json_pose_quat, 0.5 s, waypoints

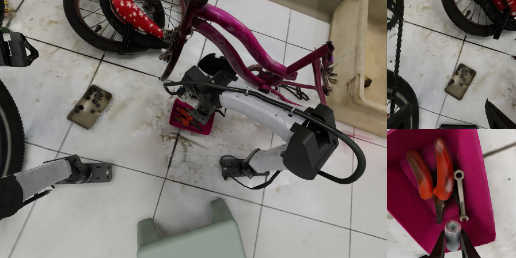R 202 -124 74, 0 0 -100, 80 -60 0, 18. L 272 355 320, 48 0 -88, 1 -100 0, 92. Camera 3 0 721, 22 -14 -97, -3 -99 13
{"right": {"position": [0.202, -0.124, 0.074], "rotation": [0.001, 0.895, 0.446, 0.002], "gripper": 0.018}, "left": {"position": [0.272, 0.355, 0.320], "rotation": [0.000, -0.968, -0.006, -0.250], "gripper": 0.092}}

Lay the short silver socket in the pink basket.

{"right": {"position": [0.201, -0.126, 0.050], "rotation": [0.000, 0.896, 0.444, -0.004], "gripper": 0.000}}
